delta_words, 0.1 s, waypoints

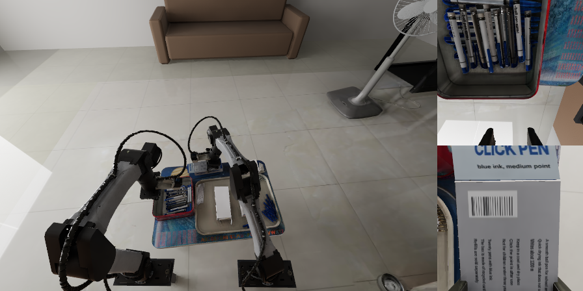R -52 778 512, -34 94 -5, -18 -1 98, 60. L -247 662 297, 0 100 -1, 16 -1 -99, 30. Camera 824, 0 76 64, 100 -1 0

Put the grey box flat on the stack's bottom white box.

R right 17 up 34 near 6 tipaway 0 close 6 L right 0 tipleft 1 open 1
